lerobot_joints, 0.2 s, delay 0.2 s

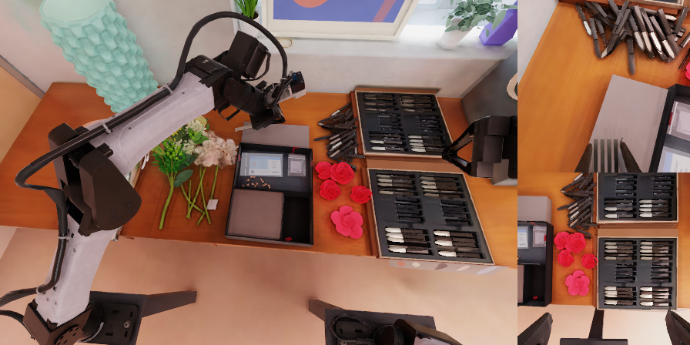R joints -13 77 98 -85 -6 -10, 267 -352 300, 45 1 -89, -1 -100 -2, 92. L joints -33 145 136 -46 22 36, 488 -81 99, 26 -60 -76, -95 -28 -10, 19. Camera 98 -66 572, 43 6 -90, 6 -100 -3
{"right_j1.pos": -12.9, "right_j2.pos": 76.6, "right_j3.pos": 97.6, "right_j4.pos": -85.4, "right_j5.pos": -5.8, "right_j6.pos": -10.4, "right_grip.pos": 100, "left_j1.pos": -33.2, "left_j2.pos": 145.1, "left_j3.pos": 135.9, "left_j4.pos": -45.7, "left_j5.pos": 21.7, "left_j6.pos": 35.9, "left_grip.pos": 21}

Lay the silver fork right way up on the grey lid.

{"right_j1.pos": -12.9, "right_j2.pos": 76.6, "right_j3.pos": 97.6, "right_j4.pos": -85.4, "right_j5.pos": -5.8, "right_j6.pos": -10.4, "right_grip.pos": 100, "left_j1.pos": -35.7, "left_j2.pos": 148.6, "left_j3.pos": 136.9, "left_j4.pos": -45.0, "left_j5.pos": 23.9, "left_j6.pos": 38.1, "left_grip.pos": 16}
